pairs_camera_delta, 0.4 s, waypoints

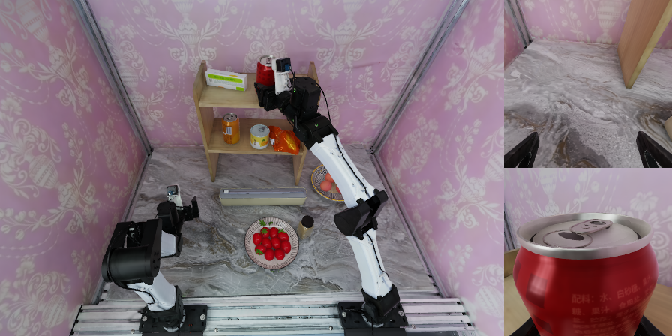R 45 -268 760, -49 -70 52, 87 -37 32, 66. L -272 128 945, -4 -48 88, 100 -8 1, 94. Camera 885, 0 -65 -76

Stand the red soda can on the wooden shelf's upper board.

R: position x=-1 y=+6 z=+9 rotation rx=-1.8 ry=+0.6 rz=-1.1 grip=-11 | L: position x=+0 y=+0 z=+0
